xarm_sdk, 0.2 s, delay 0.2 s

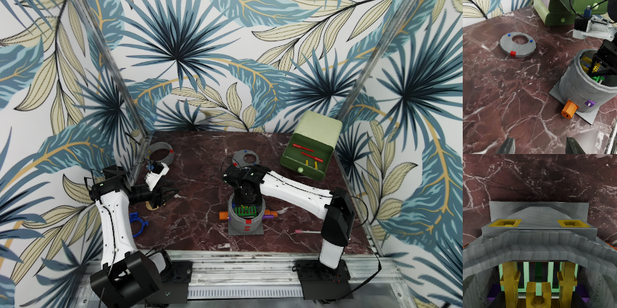R 231 -12 138, 15 -1 -99, 4 -100 1, 47. L 239 266 253, 45 -74 -50, -78 -60 19, 40. Camera -99 68 890, 61 -2 -79, -1 -100 2
right.set_servo_cartesian([231.3, -12.3, 138.1, 179.4, -8.4, 2.2])
right.set_gripper_position(444)
left.set_servo_cartesian([238.7, 265.8, 253.3, 158.7, -57.8, -34.0])
left.set_gripper_position(379)

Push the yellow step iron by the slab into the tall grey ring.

right.set_servo_cartesian([246.1, -11.2, 137.5, 179.7, -9.0, 1.7])
right.set_gripper_position(13)
left.set_servo_cartesian([238.6, 265.7, 253.4, 158.5, -57.8, -33.8])
left.set_gripper_position(380)
